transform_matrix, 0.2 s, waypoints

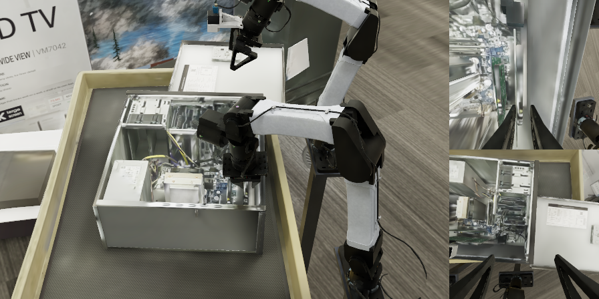R 271 -278 318, 46 -2 -89, -2 -100 1, 95. L 252 20 142, -12 -19 -97, -99 9 10, 23. Camera 348 843 1012, -3 -74 -68, -100 5 0
right matrix: 0.889 -0.016 0.457 0.271 -0.010 -1.000 -0.016 -0.278 0.457 0.010 -0.889 0.318; gripper: 0.095
left matrix: -0.070 -0.990 -0.118 0.252 -0.978 0.092 -0.190 0.020 0.199 0.103 -0.975 0.142; gripper: 0.023

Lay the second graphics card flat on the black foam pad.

left matrix: -0.078 -0.992 -0.103 0.254 -0.977 0.097 -0.191 0.017 0.200 0.086 -0.976 0.117
